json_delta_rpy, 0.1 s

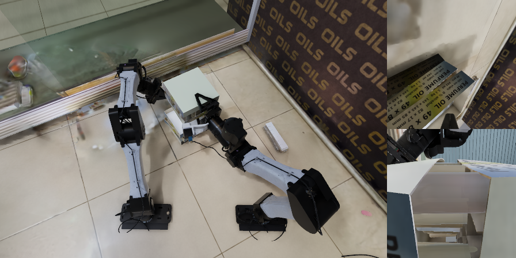R 342 32 287, 80 60 7, -5 -4 100, 87. L 489 162 129, 10 -75 -65, 48 -54 69, 0. Camera -112 46 927, 48 0 -88, 1 -100 1

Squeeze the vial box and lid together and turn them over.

{"right": {"position": {"x": -1.4, "y": -0.5, "z": -13.6}, "rotation": {"roll": -0.1, "pitch": 0.1, "yaw": 0.0}, "grip": 0.88}}
